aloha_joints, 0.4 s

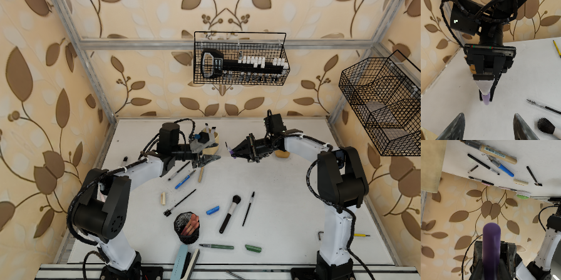R joints 15 117 86 -26 -67 110, 398 -34 160, -5 94 -33, -96 -13 -24, 13. L joints -18 97 59 14 56 32, 369 34 209, 22 -95 -24, -96 -18 -20, 50. Camera -141 44 857, 66 1 -75, 1 -100 -1
[-0.322, 1.687, 1.024, 0.245, 0.972, 0.565, 0.53, 0.268, 2.048, 1.494, -0.452, -1.162, 1.913, 0.14]

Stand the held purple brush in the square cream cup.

[-0.337, 1.700, 1.036, 0.275, 0.937, 0.544, 0.54, 0.269, 2.048, 1.494, -0.452, -1.162, 1.913, 0.00]
